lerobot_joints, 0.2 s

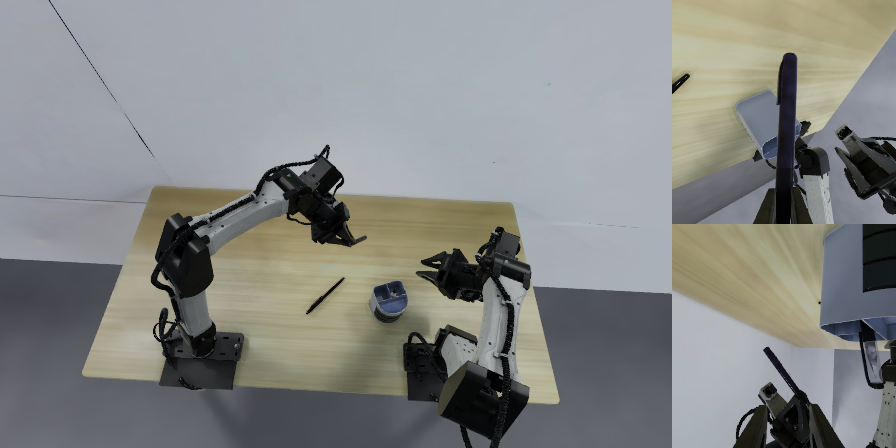R joints -21 53 43 -71 -51 95, 179 -238 176, 38 69 -62, -91 41 -10, 28. L joints -44 106 93 -55 38 -68, 235 -56 194, -20 -65 -73, 35 -75 57, 10. Camera -175 -37 979, 50 2 -86, 5 -100 1
{"right_j1.pos": -21.3, "right_j2.pos": 52.5, "right_j3.pos": 42.9, "right_j4.pos": -70.6, "right_j5.pos": -51.1, "right_j6.pos": 95.4, "right_grip.pos": 30, "left_j1.pos": -43.6, "left_j2.pos": 105.8, "left_j3.pos": 93.4, "left_j4.pos": -55.2, "left_j5.pos": 37.7, "left_j6.pos": -67.5, "left_grip.pos": 11}

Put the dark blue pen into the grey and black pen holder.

{"right_j1.pos": -21.3, "right_j2.pos": 52.5, "right_j3.pos": 42.9, "right_j4.pos": -70.7, "right_j5.pos": -51.1, "right_j6.pos": 95.4, "right_grip.pos": 30, "left_j1.pos": -49.0, "left_j2.pos": 109.6, "left_j3.pos": 102.7, "left_j4.pos": -63.6, "left_j5.pos": 39.2, "left_j6.pos": -85.0, "left_grip.pos": 0}
